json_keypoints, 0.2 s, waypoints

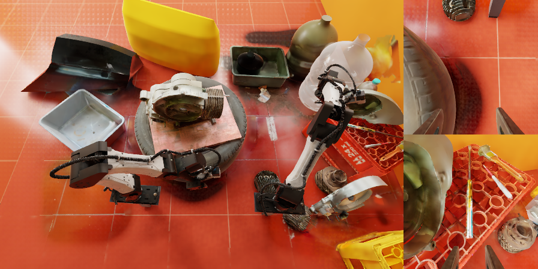R 406 -623 336, -22 -82 -53, -97 21 8, 28. L 71 14 273, 4 -54 -84, -100 -9 1, 56. Camera -177 8 1176, 46 3 -89, 7 -100 0
{"right": {"points": [432.9, -525.2, 399.6, 429.4, -628.5, 334.1, 382.7, -618.3, 338.1]}, "left": {"points": [65.6, 79.0, 373.9, 33.1, 10.5, 273.5, 108.7, 17.3, 273.1]}}

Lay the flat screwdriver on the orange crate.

{"right": {"points": [428.0, -519.3, 427.6, 427.7, -624.8, 365.3, 379.7, -613.9, 366.6]}, "left": {"points": [65.3, 79.6, 373.5, 33.0, 10.8, 273.1, 108.5, 17.7, 272.8]}}
